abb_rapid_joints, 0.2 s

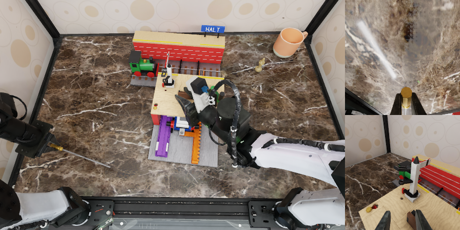R joints 44 89 32 47 2 -1, 319 -10 172, 73 65 -19, 67 -74 1, 33. L joints 34 83 53 -65 8 -37, 190 401 75, 1 -17 -99, 94 -32 7, 12. Camera -3 5 702, 43 3 -90, 1 -100 -3
T_ROB_R: MoveAbsJ [44.4,88.6,31.7,47.0,1.7,-0.7], vmax, fine, tool0;
T_ROB_R: g_MoveTo 32.8;
T_ROB_L: MoveAbsJ [33.7,82.7,53.2,-64.8,8.4,-37.1], vmax, fine, tool0;
T_ROB_L: g_MoveTo 12.4;

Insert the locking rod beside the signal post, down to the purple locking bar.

T_ROB_R: g_MoveTo 33.8;
T_ROB_L: MoveAbsJ [28.5,82.2,58.8,-62.6,10.5,-31.8], vmax, fine, tool0;
T_ROB_L: g_MoveTo 0.0;
